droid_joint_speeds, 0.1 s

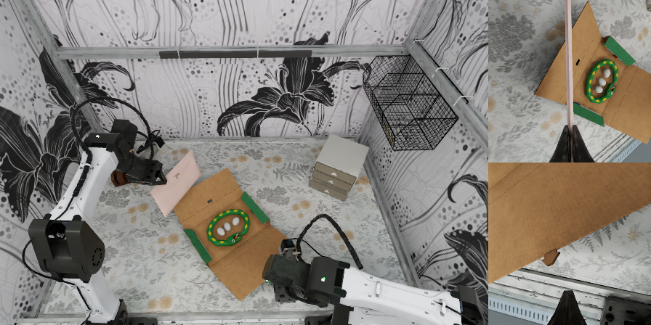R joints 68 56 44 -63 9 61, 92 -147 112, 24 18 -95, 13 -98 -15, 0. L joints -2 105 103 -76 28 13, 378 211 215, 19 -45 -87, -35 -86 37, 5. Camera -117 -38 910, 63 0 -78, -1 -100 0

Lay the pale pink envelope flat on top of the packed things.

[0.00, 0.00, 0.00, 0.00, 0.00, 0.00, 1.00, -0.27, 0.08, -0.40, 0.18, 0.48, 0.19, 1.00]
